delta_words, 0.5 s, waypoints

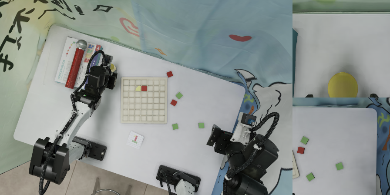R 274 726 -85, 13 88 46, 96 0 -28, 94. L -165 974 161, 20 77 61, 95 0 -31, 56. Camera 1034, 0 100 4, 100 0 0

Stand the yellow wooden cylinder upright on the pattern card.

R right 0 L right 6 down 14 away 15 tipright 1 close 1
